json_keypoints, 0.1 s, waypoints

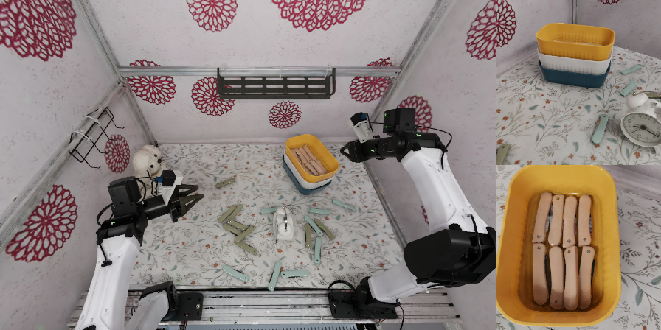R 429 -295 292, 65 26 -72, 36 -93 -1, 34. L 262 212 281, 51 -83 -21, -85 -53 1, 35. Camera -58 64 792, 64 -1 -77, -1 -100 1
{"right": {"points": [351.0, -325.9, 378.3, 418.6, -269.4, 292.4, 438.4, -320.1, 291.9]}, "left": {"points": [200.1, 312.0, 305.9, 238.3, 197.7, 281.0, 285.1, 226.7, 280.5]}}

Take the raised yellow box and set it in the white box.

{"right": {"points": [349.7, -325.7, 381.2, 417.9, -269.2, 295.7, 437.8, -320.4, 295.3]}, "left": {"points": [200.0, 312.0, 305.2, 238.4, 197.8, 280.2, 284.8, 226.5, 279.9]}}
